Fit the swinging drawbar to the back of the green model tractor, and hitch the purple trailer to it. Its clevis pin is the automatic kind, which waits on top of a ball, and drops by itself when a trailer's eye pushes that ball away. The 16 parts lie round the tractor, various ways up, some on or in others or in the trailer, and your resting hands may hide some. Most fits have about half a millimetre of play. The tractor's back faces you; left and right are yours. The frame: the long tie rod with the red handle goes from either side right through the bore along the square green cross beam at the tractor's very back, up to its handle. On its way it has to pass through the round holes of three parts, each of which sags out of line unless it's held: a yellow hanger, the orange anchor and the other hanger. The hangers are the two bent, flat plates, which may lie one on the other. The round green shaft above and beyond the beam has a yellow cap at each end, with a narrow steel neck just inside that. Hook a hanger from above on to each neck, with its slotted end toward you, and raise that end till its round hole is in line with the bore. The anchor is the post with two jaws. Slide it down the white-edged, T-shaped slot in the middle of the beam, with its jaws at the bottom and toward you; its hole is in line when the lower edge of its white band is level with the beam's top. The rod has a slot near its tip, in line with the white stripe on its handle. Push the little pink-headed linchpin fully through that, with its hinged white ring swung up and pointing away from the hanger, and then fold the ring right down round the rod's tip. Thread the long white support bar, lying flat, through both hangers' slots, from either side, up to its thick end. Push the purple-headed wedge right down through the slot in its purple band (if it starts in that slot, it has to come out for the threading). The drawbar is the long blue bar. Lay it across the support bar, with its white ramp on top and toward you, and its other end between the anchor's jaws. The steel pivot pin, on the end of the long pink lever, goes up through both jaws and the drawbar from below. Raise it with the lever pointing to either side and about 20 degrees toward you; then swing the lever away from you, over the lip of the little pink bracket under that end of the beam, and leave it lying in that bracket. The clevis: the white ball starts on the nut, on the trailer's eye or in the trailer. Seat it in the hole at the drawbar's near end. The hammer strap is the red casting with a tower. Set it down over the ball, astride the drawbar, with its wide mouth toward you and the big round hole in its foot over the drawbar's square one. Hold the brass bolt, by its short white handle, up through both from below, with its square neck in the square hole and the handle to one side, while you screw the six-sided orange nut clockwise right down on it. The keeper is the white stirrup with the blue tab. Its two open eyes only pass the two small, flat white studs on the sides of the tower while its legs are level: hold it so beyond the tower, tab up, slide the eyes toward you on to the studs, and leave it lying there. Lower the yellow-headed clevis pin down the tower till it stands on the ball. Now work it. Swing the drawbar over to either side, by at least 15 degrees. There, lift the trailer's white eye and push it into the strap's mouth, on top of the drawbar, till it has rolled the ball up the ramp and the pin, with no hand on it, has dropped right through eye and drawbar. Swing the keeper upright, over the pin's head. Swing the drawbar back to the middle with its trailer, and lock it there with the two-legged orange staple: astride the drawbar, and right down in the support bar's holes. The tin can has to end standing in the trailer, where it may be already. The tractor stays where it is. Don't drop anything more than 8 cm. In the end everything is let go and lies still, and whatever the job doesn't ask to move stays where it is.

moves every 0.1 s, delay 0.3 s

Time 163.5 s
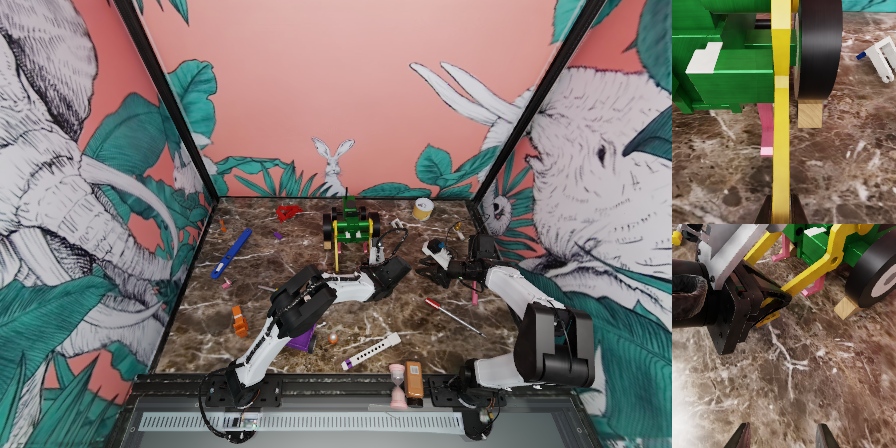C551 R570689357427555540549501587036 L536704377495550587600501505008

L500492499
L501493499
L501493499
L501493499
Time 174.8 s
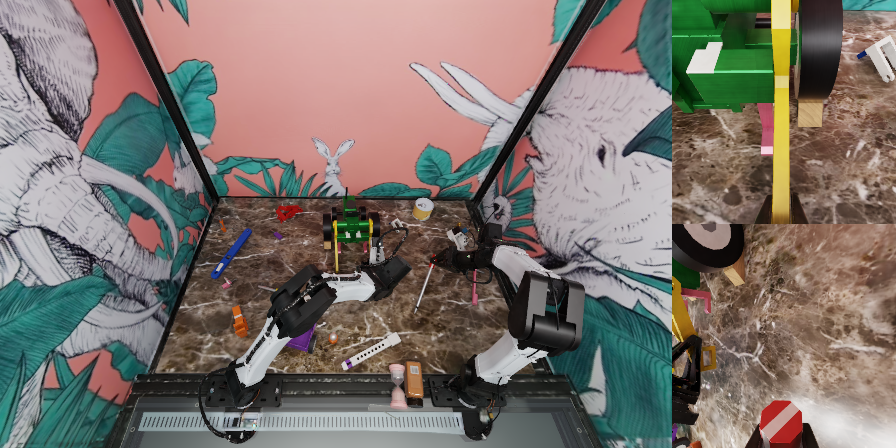C551 R585696367440569540575566498018 L536704376495551586600501506008

R500472538516520520490 L501493500
R501471538517520520490 L501493500
R502471538517520519490 L501493500
R501473538517520519490 L501493500
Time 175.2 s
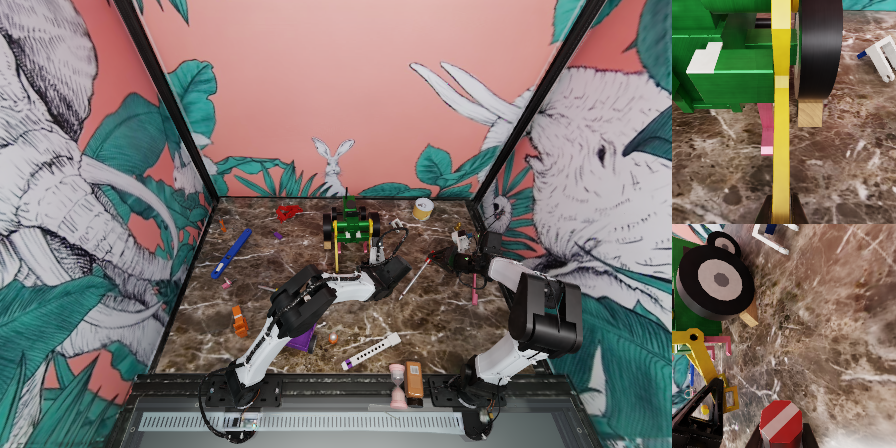C551 R585698373439557555560579486018 L536704376495551586600501506008

R501476538516520519490 L501493500
R501479536515521519490 L501493500
R503477536516522518490 L501493500
R504475534517522517490 L501493500
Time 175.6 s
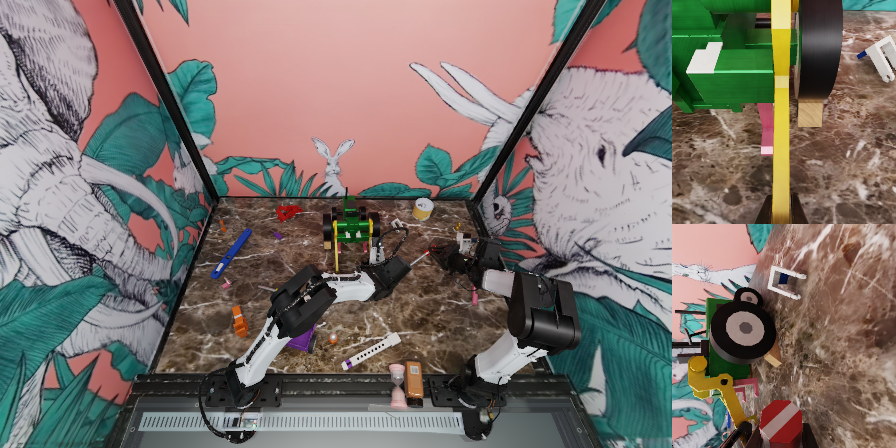C551 R585697379443542571541589480018 L536704376495551586600501506008

R505474532517521516490 L501493500
R506473527516518513490 L501493500
R506473523516515511490 L501493500
R505474519515512509490 L501493500
